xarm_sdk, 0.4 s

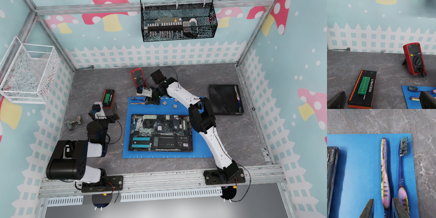R 443 80 37, 2 63 -78, 100 -4 -1, 25. L 368 284 138, 100 -7 -5, -7 -99 8, 94. Camera -95 10 948, 47 -3 -88, -6 -100 0
right.set_servo_cartesian([443.3, 79.6, 36.6, -179.4, -39.1, 87.5])
right.set_gripper_position(231)
left.set_servo_cartesian([368.4, 283.7, 138.2, 124.8, -84.6, 51.3])
left.set_gripper_position(850)

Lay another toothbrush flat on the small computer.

right.set_servo_cartesian([442.0, 77.8, 12.1, -178.8, -38.8, 87.1])
right.set_gripper_position(233)
left.set_servo_cartesian([368.4, 283.7, 138.3, 124.7, -84.6, 51.5])
